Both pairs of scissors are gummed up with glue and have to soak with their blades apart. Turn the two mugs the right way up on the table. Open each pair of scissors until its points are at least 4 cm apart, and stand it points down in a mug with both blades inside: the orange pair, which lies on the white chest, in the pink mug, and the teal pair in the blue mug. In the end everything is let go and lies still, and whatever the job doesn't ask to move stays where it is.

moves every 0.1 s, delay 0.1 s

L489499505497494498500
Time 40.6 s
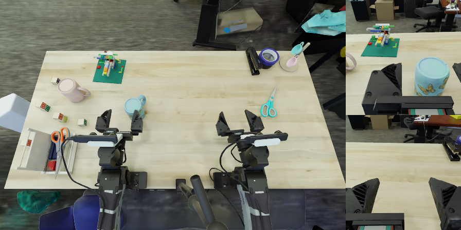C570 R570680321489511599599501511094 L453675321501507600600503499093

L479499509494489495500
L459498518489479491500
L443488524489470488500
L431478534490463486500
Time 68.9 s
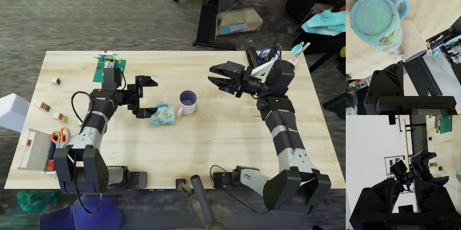C570 R537639341411510544507599492035 L485683337569567528500461592089

L481543465462494503500
L486531471471496502500
L492513477482497501500
L495505481487498501500
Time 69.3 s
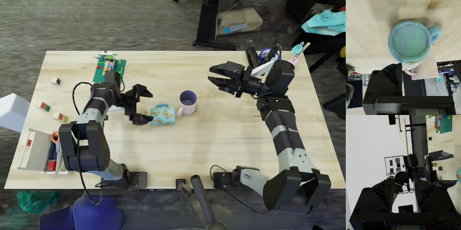C570 R537639341411510544507599492035 L480697332565575509494493600092

L497501484490499500500
L497500484491499500500
L497500484491499500500
L497500484491499500500
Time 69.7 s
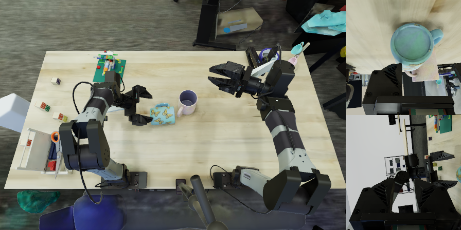C570 R537639341411510544507599492035 L479698331565576509494494600092

L498500486492499499500
L499499488493500499500
L501499491495500499500
L501498494497500499500
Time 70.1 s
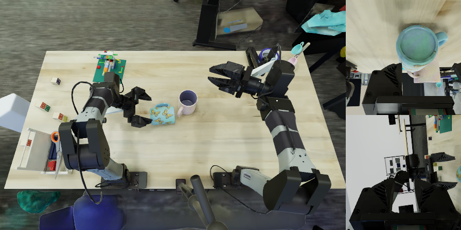C570 R537639341411510544507599491035 L478698328564576504493500600092

L501498496
L501498498
hold
hold
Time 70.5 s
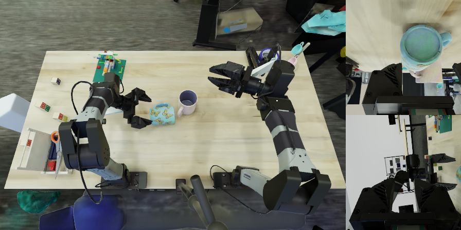C570 R537639341411510544507599491035 L478698327565576503493502600092

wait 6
L503504496
L504509492501501501500
L504509492
L503506495
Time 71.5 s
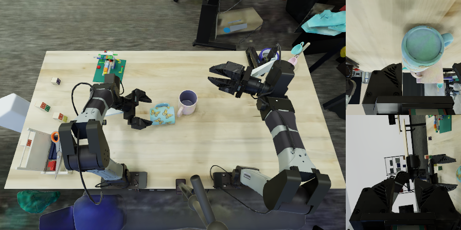C570 R537639341411510544507599491035 L479699326565576503493502600092

L502503499
L502502499
L502502498
L502503497
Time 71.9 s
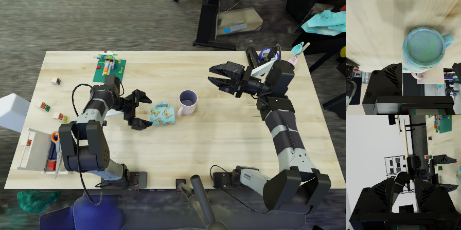C570 R537639341411510544507599491035 L479699326565576504493501600092

L501503498
L501503498
hold
hold
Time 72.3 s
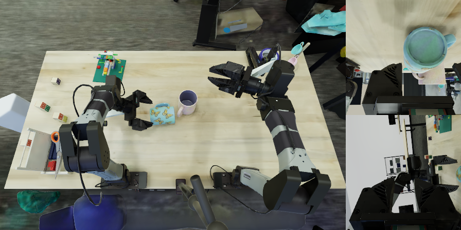C570 R537639341411510544507599491035 L479700325565576504493501600092

hold
hold
hold
hold
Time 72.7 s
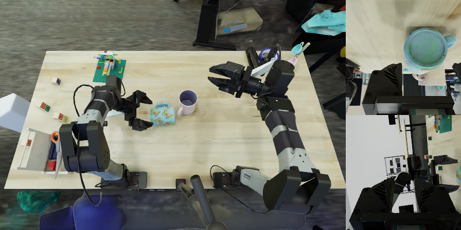C570 R537639341411510544507599491035 L479700325564577503493501600092

L504507501
L509514502
L514520502
L515522503
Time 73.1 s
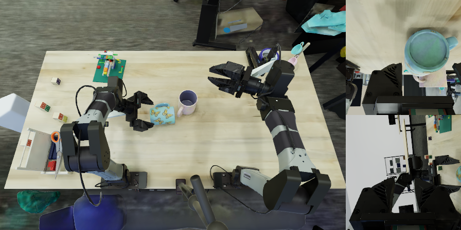C570 R537639341411510544507599491035 L481702325564577503494501600092

L514522504
L513523504
L509518504
L505513503
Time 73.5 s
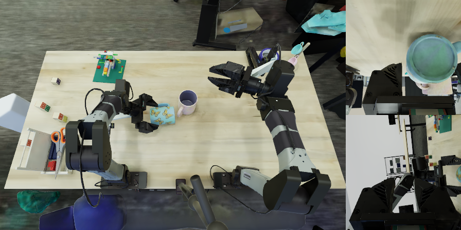C570 R537639341411510544507599491035 L486707325564577504494500600092

L501509503
L500508502
L500508500497499500500
L500508500497499500500
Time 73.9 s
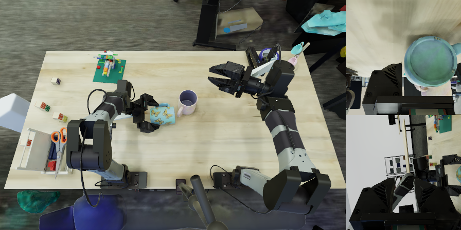C570 R537639341411510544507599491035 L487708326564577505493499600092

L500506499497500500500
L500503500
L499502498
L499501498
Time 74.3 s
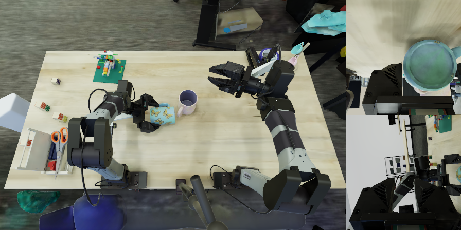C570 R537639341411510544507599491035 L487709326564576505493500600092

L499501498
L499501498
L499501497
L499500497
